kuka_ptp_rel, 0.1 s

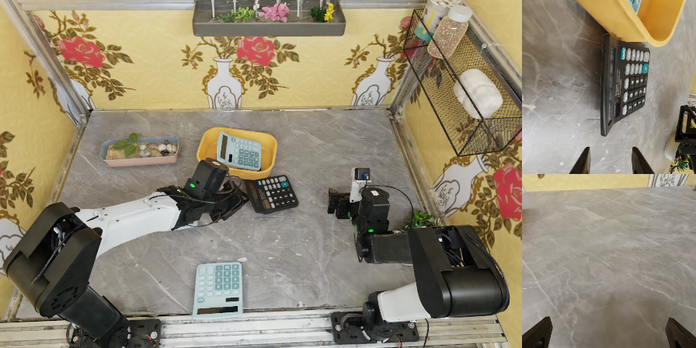R joints 2 84 14 42 0 3, 345 -295 67, 89 2 -46, 0 -100 -5, 93. L joints -40 96 54 -7 11 -67, 308 9 94, 39 -56 -73, 24 -70 67, 33. Camera -108 -15 829, 57 -4 -82, -4 -100 2

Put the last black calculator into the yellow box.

L: PTP_REL {A1 -0.37, A2 0.25, A3 -0.29, A4 0.91, A5 -0.46, A6 -0.64}
L: GRIP(34.2)
